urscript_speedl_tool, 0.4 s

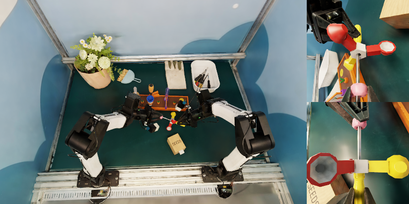R 148 851 357, -76 64 -10, 20 38 91, 15. L 39 838 384, 91 41 9, -33 83 -46, 19. Camera 935, 1 87 49, 100 -1 0

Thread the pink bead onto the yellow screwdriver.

speedl(in_tool([0.000, 0.000, 0.000, 0.00, 0.00, 0.00]), a=5) # right
rq_move(255) # right
speedl(in_tool([0.001, 0.000, 0.003, 0.00, 0.01, 0.01]), a=5) # left
rq_move(255) # left
